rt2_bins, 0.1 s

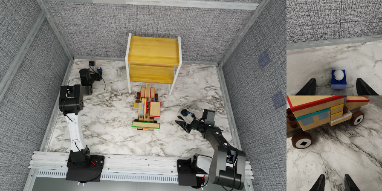R 251 -213 73, 43 72 -54, 86 -51 0, 31. L 620 348 37, 94 -13 -33, -14 -99 0, 61. Camera -91 0 981, 48 0 -88, 4 -100 2

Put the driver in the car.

0 128 128 128 128 128 128 173 130 128 125 128 128 128 83
